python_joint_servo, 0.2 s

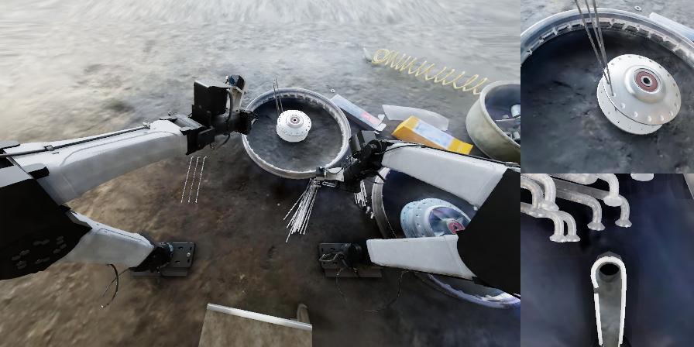R joints -3 92 49 -47 0 -80, 246 -321 13, -1 -1 -100, 97 -23 -1, 11. L joints -31 101 70 2 9 -13, 432 18 184, 66 -57 -48, -51 -82 27, 23. Camera 50 -9 562, 41 0 -91, 1 -100 0
right.servo_j([-0.050, 1.605, 0.848, -0.823, 0.007, -1.389])
right.gripper.move(0.011)
left.servo_j([-0.548, 1.760, 1.215, 0.031, 0.152, -0.232])
left.gripper.move(0.023)

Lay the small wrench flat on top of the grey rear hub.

right.servo_j([-0.051, 1.574, 0.835, -0.832, 0.007, -1.390])
right.gripper.move(0.000)
